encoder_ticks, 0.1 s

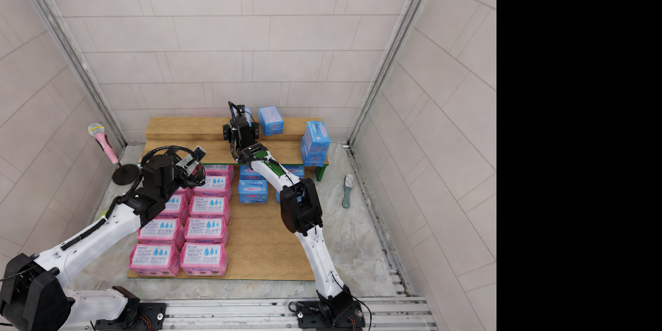R joints 29 140 126 -4 23 8, 637 -29 222, 96 7 -27, -7 100 1, 92. L joints -27 77 57 2 -14 38, 410 135 275, 93 -22 -30, 37 67 64, 92. Camera -105 -59 860, 64 0 -77, -1 -100 -1
2375,3636,3484,2005,2314,2136,92,1740,2923,2695,2074,1891,2476,92

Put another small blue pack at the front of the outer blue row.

2370,3636,3481,2002,2306,2127,93,1740,2923,2695,2074,1891,2476,93
